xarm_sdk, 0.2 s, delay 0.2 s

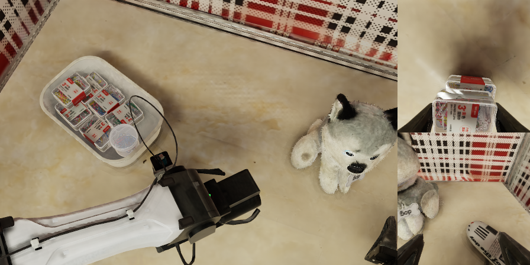R 381 -303 113, 98 -3 -21, -2 -100 4, 90. L 287 80 52, 15 16 -98, 69 -73 -1, 69. Camera 150 -1 782, 39 14 -91, 33 -94 0
right.set_servo_cartesian([381.1, -302.9, 113.0, 169.8, -77.5, 8.8])
right.set_gripper_position(850)
left.set_servo_cartesian([286.7, 80.2, 51.8, -179.1, -12.6, 43.3])
left.set_gripper_position(650)

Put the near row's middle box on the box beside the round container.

right.set_servo_cartesian([381.1, -302.9, 113.1, 169.8, -77.5, 8.8])
left.set_servo_cartesian([294.5, 81.3, 49.5, -179.8, -12.9, 42.8])
left.set_gripper_position(776)
